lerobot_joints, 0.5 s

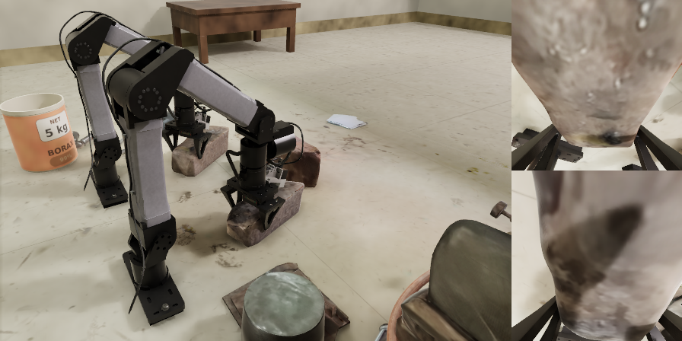R joints 9 92 56 -53 -2 -10, 256 -161 48, -2 4 -100, 33 -94 -4, 90. L joints -3 87 56 -60 2 -37, 237 198 67, -5 -2 -100, 56 -83 -1, 90. Camera -92 -783 568, 44 75 -49, 86 -50 0
{"right_j1.pos": 8.6, "right_j2.pos": 92.2, "right_j3.pos": 55.6, "right_j4.pos": -53.3, "right_j5.pos": -1.6, "right_j6.pos": -10.3, "right_grip.pos": 98, "left_j1.pos": -2.9, "left_j2.pos": 87.3, "left_j3.pos": 55.6, "left_j4.pos": -60.4, "left_j5.pos": 1.9, "left_j6.pos": -36.9, "left_grip.pos": 98}

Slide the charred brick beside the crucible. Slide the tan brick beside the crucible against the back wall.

{"right_j1.pos": 8.8, "right_j2.pos": 93.2, "right_j3.pos": 60.0, "right_j4.pos": -50.9, "right_j5.pos": 0.9, "right_j6.pos": -0.5, "right_grip.pos": 53, "left_j1.pos": -4.4, "left_j2.pos": 83.3, "left_j3.pos": 55.5, "left_j4.pos": -57.3, "left_j5.pos": 5.5, "left_j6.pos": -24.1, "left_grip.pos": 54}
